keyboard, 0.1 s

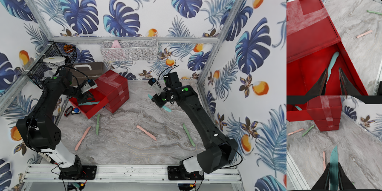R 64 589 449, -48 76 44, 67 0 74, 18. L -316 641 496, 54 79 28, 48 -1 -88, 30. Camera 872, 0 78 63, 100 0 0

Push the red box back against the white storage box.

R> x18 L> d2 f5 s1
